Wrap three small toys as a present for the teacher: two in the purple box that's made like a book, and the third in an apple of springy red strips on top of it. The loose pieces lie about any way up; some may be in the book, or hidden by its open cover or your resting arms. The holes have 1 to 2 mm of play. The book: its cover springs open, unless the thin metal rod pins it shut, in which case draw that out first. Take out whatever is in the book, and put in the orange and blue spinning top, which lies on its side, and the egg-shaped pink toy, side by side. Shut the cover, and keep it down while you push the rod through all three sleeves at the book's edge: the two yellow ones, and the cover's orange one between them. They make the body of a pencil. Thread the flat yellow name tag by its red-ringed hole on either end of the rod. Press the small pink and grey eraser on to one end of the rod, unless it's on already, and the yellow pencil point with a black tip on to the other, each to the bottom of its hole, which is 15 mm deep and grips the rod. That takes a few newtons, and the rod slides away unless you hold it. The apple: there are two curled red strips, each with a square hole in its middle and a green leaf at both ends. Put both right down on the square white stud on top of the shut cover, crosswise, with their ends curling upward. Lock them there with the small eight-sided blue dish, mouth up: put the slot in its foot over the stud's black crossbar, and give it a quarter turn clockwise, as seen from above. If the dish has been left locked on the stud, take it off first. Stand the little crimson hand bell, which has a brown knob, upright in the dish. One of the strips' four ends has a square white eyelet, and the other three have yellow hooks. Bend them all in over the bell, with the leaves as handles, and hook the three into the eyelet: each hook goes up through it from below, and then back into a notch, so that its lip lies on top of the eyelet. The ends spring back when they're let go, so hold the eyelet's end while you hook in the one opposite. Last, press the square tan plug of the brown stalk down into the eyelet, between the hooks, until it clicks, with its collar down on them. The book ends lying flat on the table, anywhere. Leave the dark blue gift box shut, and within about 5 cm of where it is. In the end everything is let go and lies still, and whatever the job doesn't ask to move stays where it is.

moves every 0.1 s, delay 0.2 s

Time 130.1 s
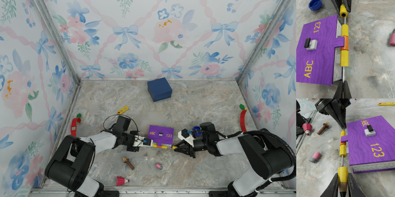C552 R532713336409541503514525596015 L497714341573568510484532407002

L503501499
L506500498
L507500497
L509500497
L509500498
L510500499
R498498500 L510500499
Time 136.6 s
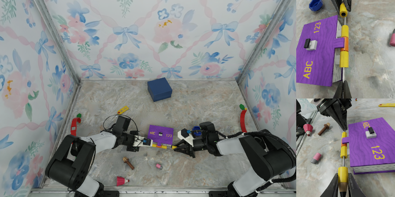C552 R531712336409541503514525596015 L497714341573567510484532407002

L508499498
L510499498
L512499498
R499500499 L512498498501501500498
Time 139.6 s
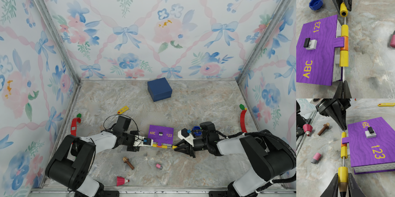C552 R531712336409541503515525596015 L497714342573568510485531406002

hold
hold
hold
hold
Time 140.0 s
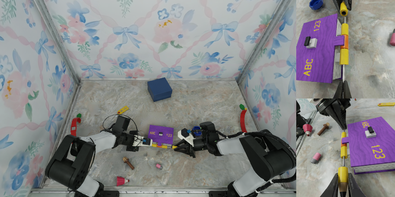C552 R531712336409541503515526596015 L497714342573568510485531406002

hold
R498500500
R495500500
R496500500
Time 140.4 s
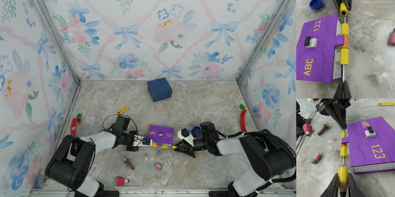C552 R531712336409541503515526596015 L497714342573568510485531406002

R496500500
hold
hold
R498501499
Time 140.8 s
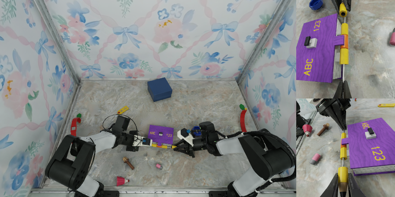C552 R531712336409541503514525596015 L497714342573567510484531406002

R499501499
hold
hold
hold
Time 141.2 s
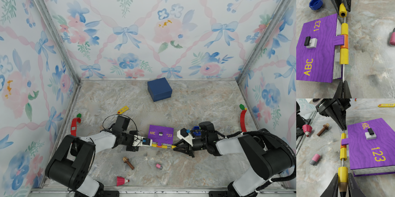C552 R530712336409541503514525596015 L497714342573567510484531406002

R501501500
R502502501
R502502501
R501501501
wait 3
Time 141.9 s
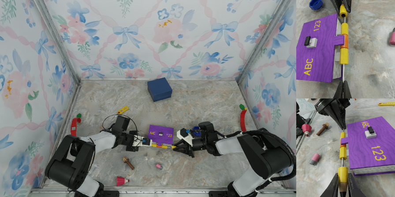C552 R530712336409541503515526596015 L496714342573568511485531406002

L504500498
L507500497
L509500498
L510499499
L511499499
L512499499
R498499498501499501500 L513498498500502499498
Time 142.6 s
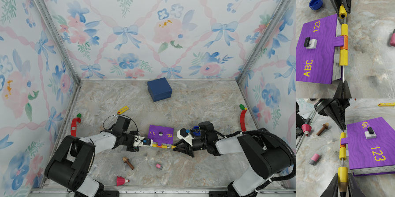C552 R530712337409541503515525596015 L497714341572568511485531406002

R497497498 L513497498500503497498
R495495499502498502500 L514496498500503497498
R494494499503498503500 L515494497501504496498
R494494499503498503500 L517493497501505495498
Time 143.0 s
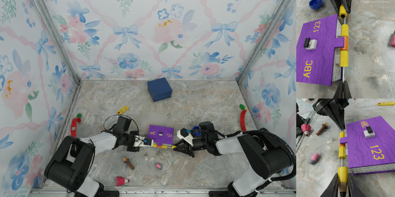C552 R531713337409542503515526595015 L498714341572569512485531406002

R494494499503498503500 L518492496501505494498
R494494499503498503500 L518492496501505495498
R494494499503498502500 L518492496501505495498
R495494499503498502500 L518492496501505495498
R494494499503498503500 L518492496501505494498
R494494499503498503500 L518492496501505494498
R494494499503498503500 L518492496501505494498
R494494499503498503500 L518492496501505494498
R494494499503498503500 L518492496501505494498
R494494499503498503500 L518492496501505494498
R494494499503498502500 L518492496501505494498
R496496500502498502500 L514494498501504495498
R498497500502499502500 L510495499500503496498
R498497500 L510495499500503496498
R499498500501499501500 L508496499500503496498
R499499499 L505497500500502497498
R500499499500500501500 L504498500500502497498
L502499501
L500500501500501498498
L499500500
hold
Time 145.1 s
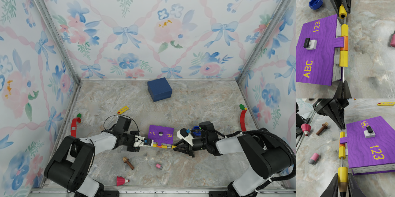C552 R531713337409541503515525596015 L497714341572568512485532406002

hold
hold
L502500500
R500501498 L502500500
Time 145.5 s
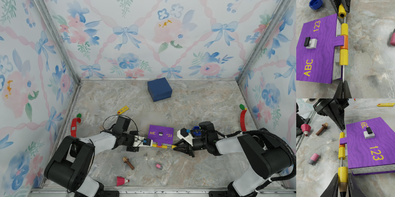C552 R531712337409541504515524596015 L497714341572568512485532406002

R500501497 L502500500
R500501498 L502500500
R500501498 L502500500
L502500500
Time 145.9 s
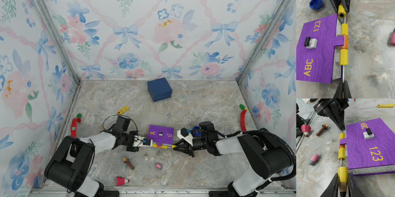C552 R531712337409541504515525596015 L497714341573568511485532406002

L502500500
L502500500
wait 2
R501502498
R501503497
R501503495
R500502495
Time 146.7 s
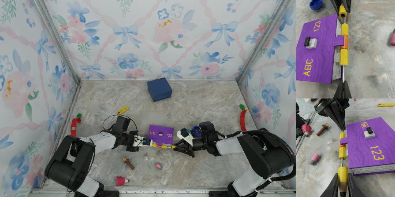C552 R531713336409541503515526595015 L497714342573567511485532406002

R499501497
R498499500
R498498501
R498499501
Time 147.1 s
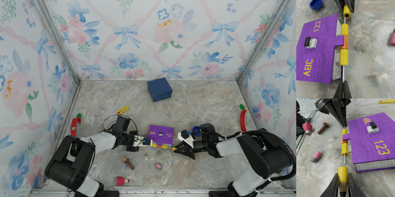C552 R531714335409541503515527595015 L497714342573567511485531406002

R498499501
R498499501
hold
hold
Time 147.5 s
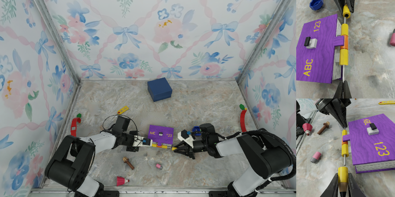C552 R531713335409541503515526595015 L497714342573567511485531406002

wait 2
R501499503
R501499505
R501499505
R501499505
R501499505
R501499504
R501499503
hold
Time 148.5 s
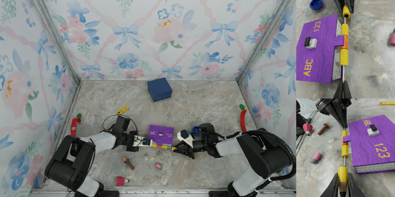C552 R530713335409540503514526595015 L497714342573567511485531406002

hold
hold
hold
hold
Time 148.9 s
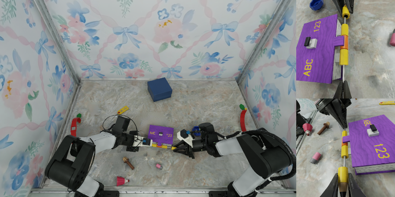C552 R530713335409541502514526596015 L497714342573567511485531406002

R500499501
R501498501
R500498501
R500498501
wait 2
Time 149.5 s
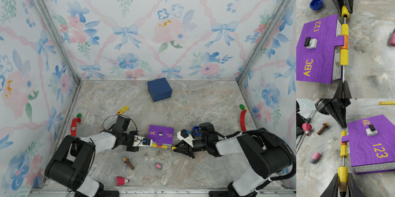C552 R531713336409541503514526595015 L497714342573567511485531406002

hold
L503499500
L506499499500500501498
L509499499
L510499499
L510499499
R499498500 L510499498
R497496500502498501500 L510498498500501500498
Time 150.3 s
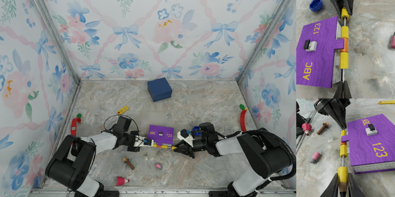C552 R531713336409541503515527595015 L499714341573567511485532406003

R495495499503498502500 L508497498
R495494500503498502500 L507496498500502499498
R496494501503498502500 L509495498
R496494501503498502500 L509495498
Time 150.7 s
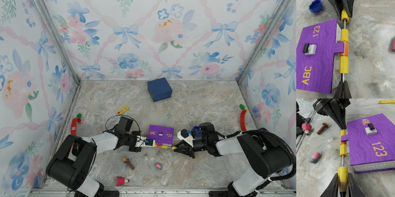C552 R531714336409541503515526595015 L500714341573567511485532406002

R496494501503498502500 L508495498
R496494501503498502500 L507495498
R496494501503498502500 L507495498
R496494501503499502500 L507495498
R496495501502499502500 L507495498
R497495501 L506496498
R498495502 L504496499
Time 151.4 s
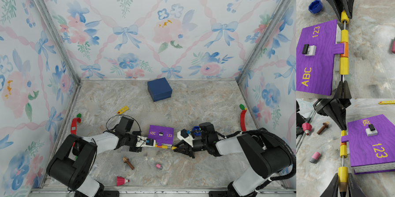C552 R531713335409541502514526596015 L501714341573567510484531406002

R498495502 L503496500
R498495502 L503496500
R498495502 L503496500
R497495502503499502500 L504495499501502498498
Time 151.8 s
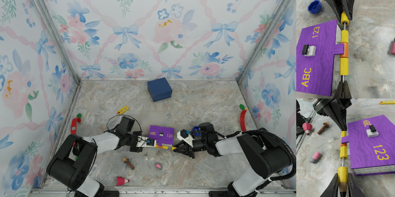C552 R531713335409541502514526595015 L501713340573567510484530406002

R496494503503499502500 L505495499502502497498
R495493503504499502500 L506494498502503496498
R493492503504498503500 L507493498502504496498
R492491503505498503500 L508492497502504495498
R491490504505498503500 L509491497502505495498
R490490504506498503500 L510490496502505494498
R489489505507497504500 L512489496502506494498
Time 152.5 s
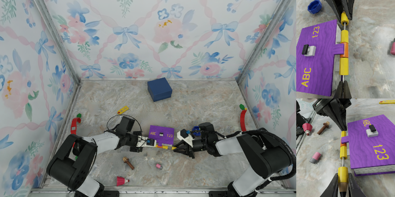C552 R531713335409541502514527595015 L501714340573568510484530406002

R489489504507497504500 L512489496502506494498
R489489505507497504500 L512489496502505494498
R489489505507497504500 L512489496503506494498
R489489505508497504500 L512489496503506493498
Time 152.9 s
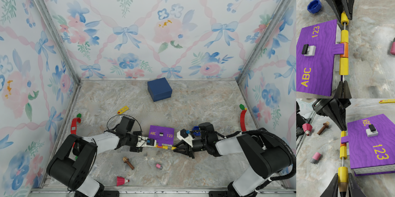C552 R531713335409541502515528595015 L501714340573568509484530406002

R489489505508497504500 L512489496503506493498
R490489505508497504500 L512489496503506493498
R490489505508497504500 L512489496503506493498
R490489505508497504500 L512489496503506493498
R490489505508497504500 L512489496503506493498
R490489505508497504500 L512489496503506493498
R492490505507498503500 L509491498502504495498
R493492505506498503500 L506493499502503496498
R494493505506499502500 L504494501502502496498
R495494505505499502500 L503495501502502497498
R496495505505499502500 L501496502502501498498
R497497504504500501500 L499498503502500499498
R498498504503500500500 L497500503502499500498
R498499504503500500500 L497500503
R498499504503500500500 L497500503
R498499504503500500500 L497500503
R498499504503500500500 L497500503
R498499504 L497500503
R498499504 L497500503
R498499504 L497500503
R499499504 L498500502
R499499503 L498500502
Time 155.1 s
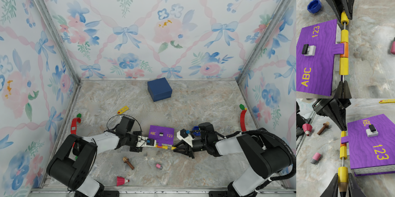C552 R530713335409541502515527595015 L501714341573568510484531406002

R499499503 L498500501
R500499502
R500499502
hold
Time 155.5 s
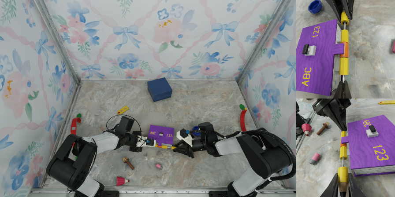C552 R530713336409541503515526595015 L501713341573567511484532407002

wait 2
L499501500499499501514
L500501500499499501509
L500501499499499501506
R503505496497501499500 L499501500
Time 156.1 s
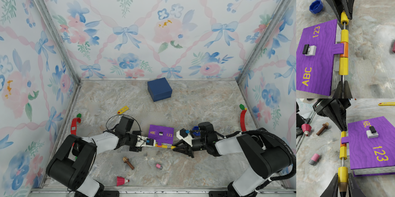C552 R529712337409540504514523596016 L501713341573567511485532407013

R504506495496501499500 L500501499
R504506495496501499500
R503506495496501499500
R503506495496501499500
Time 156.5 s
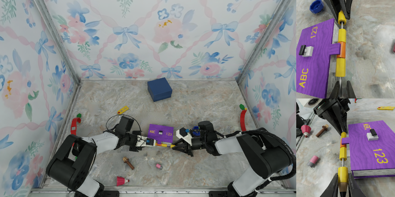C552 R529711337408540504514523596016 L501713341573567511485532406012

R503506495497501499500
R503505496497501499500
R502505496497501499500
R502504497497500499500
